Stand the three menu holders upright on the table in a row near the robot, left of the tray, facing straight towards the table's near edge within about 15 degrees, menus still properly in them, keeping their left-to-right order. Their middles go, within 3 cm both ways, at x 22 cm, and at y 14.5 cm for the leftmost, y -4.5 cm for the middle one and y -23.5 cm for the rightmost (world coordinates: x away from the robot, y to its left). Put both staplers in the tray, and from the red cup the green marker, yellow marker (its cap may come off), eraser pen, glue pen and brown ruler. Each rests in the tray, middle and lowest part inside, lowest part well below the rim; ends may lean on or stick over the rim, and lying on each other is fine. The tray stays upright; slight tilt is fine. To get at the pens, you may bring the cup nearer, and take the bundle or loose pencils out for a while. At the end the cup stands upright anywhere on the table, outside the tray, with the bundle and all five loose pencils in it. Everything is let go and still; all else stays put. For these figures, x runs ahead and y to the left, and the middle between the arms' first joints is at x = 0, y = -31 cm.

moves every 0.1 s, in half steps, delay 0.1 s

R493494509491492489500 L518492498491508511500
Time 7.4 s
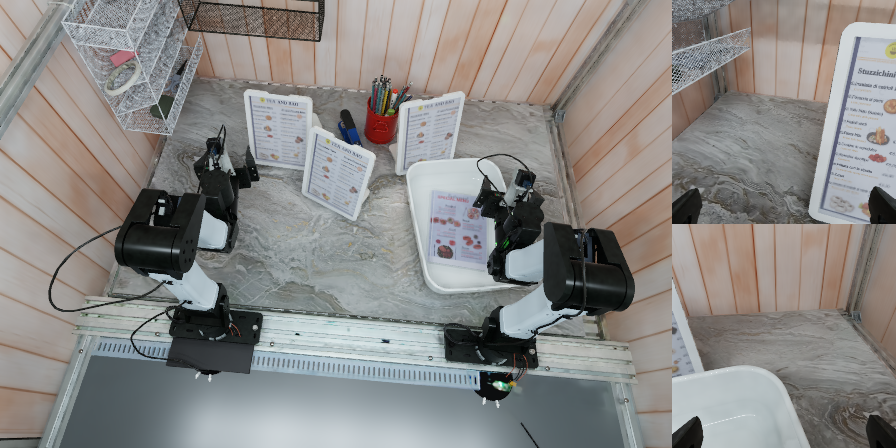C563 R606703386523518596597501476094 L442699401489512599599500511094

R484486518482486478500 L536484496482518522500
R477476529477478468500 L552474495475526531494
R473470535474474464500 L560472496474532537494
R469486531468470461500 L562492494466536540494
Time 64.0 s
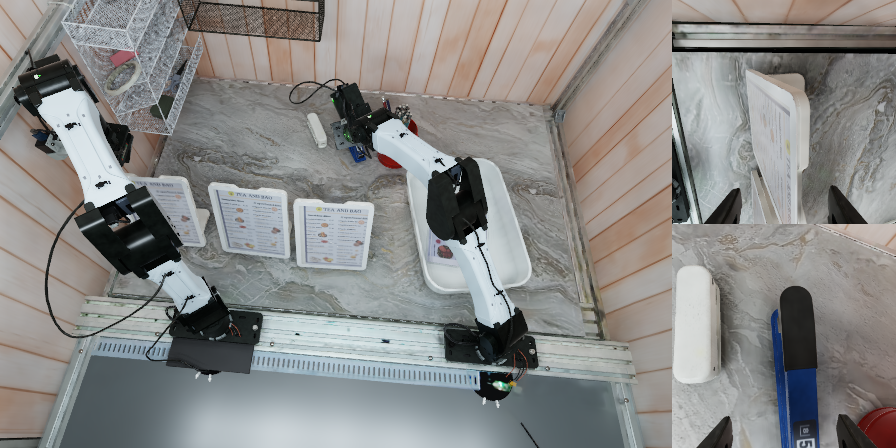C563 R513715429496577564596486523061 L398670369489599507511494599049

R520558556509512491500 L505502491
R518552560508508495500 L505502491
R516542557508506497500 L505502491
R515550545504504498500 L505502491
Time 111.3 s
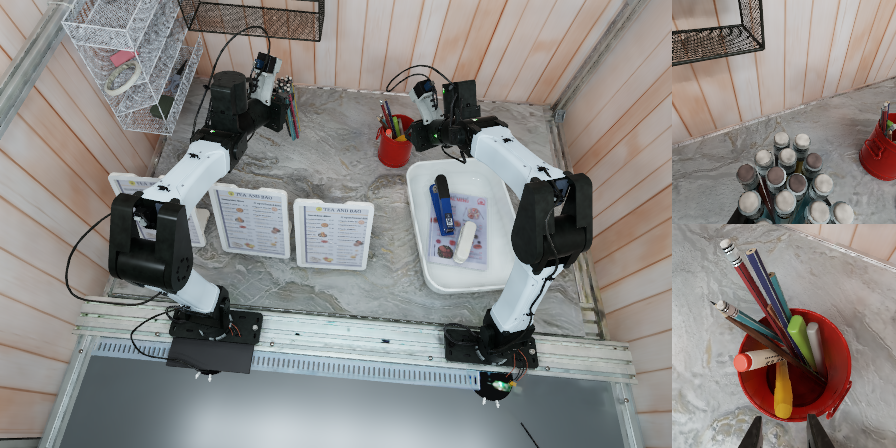C563 R550696415463572559589510544026 L478668416547532582587502450031

R498502502485502495500
R497504506469504491500
R494510505456504486500
R497528488444506484500
R501548470434506481500
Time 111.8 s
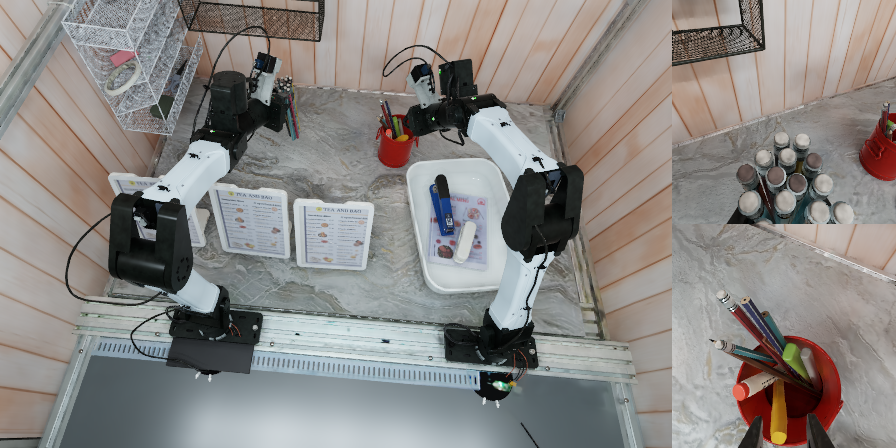C563 R548691421466576555590510542026 L478668416547532582587502450031

R504554461429506477500
R507554453438506480500
R510552445446504483500
R512556440454502487500
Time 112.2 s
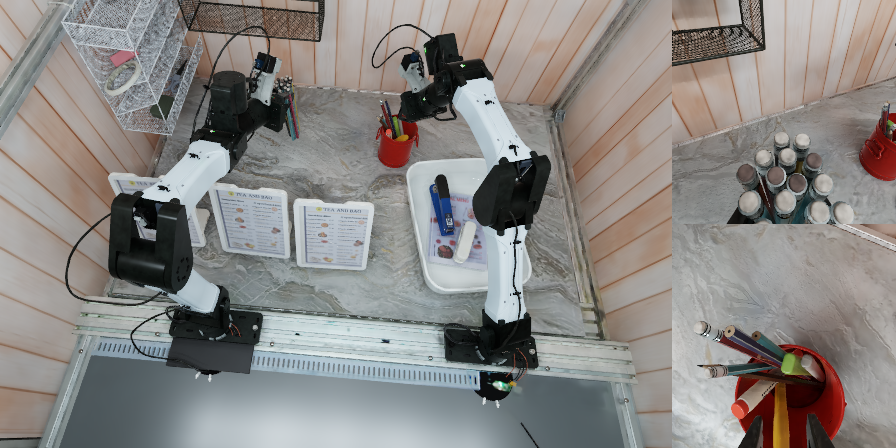C563 R546693424472588538592512538026 L478668416547532582587502450031

R509552455465502490500
R504560465471502491500
R497564474475502493500
R494562483481500494500
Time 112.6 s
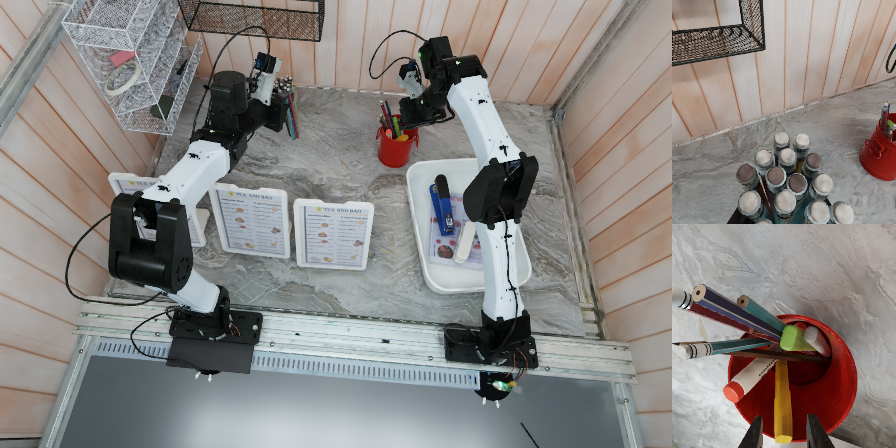C563 R547699421476594526593514535026 L478668416547532582587502450031

R495556486485500495500
R497540488490500497500
R501532488492502497500
R501526488492502497500
